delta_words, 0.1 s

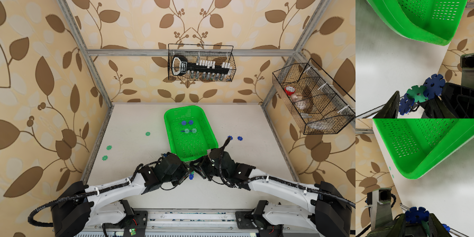R 74 742 316, -70 61 37, 49 79 -36, 31. L 53 758 295, 69 64 34, 54 -77 34, 42. Camera 882, 0 77 64, 100 0 0

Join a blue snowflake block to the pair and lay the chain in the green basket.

R up 3 away 4 tipaway 1 close 11 L right 2 up 4 cw 1 tipright 1 open 1
